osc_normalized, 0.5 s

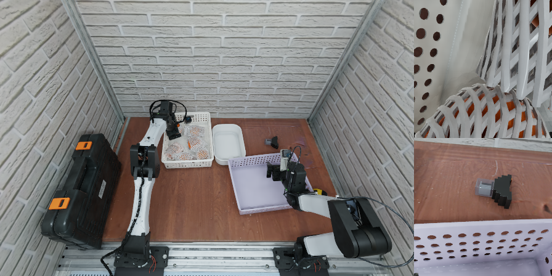R 371 -282 91, 90 -1 -43, 3 -100 7, 93. L 627 241 45, 51 -14 -85, -83 -32 -45, 93. Camera -130 58 897, 63 0 -78, 1 -100 0

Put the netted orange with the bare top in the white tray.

[0.000, 0.000, 0.000, 0.000, 0.000, 0.000, -1.00, 0.000, -0.003, 0.002, 0.000, 0.000, 0.000, -1.00]
